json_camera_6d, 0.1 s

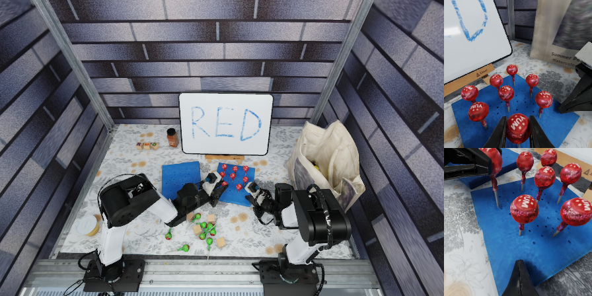R 111 215 914, -67 -10 74, 61 -64 46, 0. L 8 154 890, 77 -35 53, 62 61 -49, 25. Camera 873, 0 -64 -77
{"right": {"position": [0.111, 0.215, 0.914], "rotation": [-0.424, -0.759, -0.494, 0.609, -0.643, 0.465], "gripper": 0.000}, "left": {"position": [0.008, 0.154, 0.890], "rotation": [0.152, -0.706, -0.692, 0.619, 0.614, -0.491], "gripper": 0.025}}

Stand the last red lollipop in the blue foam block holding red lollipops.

{"right": {"position": [0.113, 0.234, 0.919], "rotation": [-0.429, -0.800, -0.420, 0.617, -0.599, 0.511], "gripper": 0.000}, "left": {"position": [0.009, 0.161, 0.901], "rotation": [0.176, -0.715, -0.677, 0.618, 0.616, -0.489], "gripper": 0.000}}
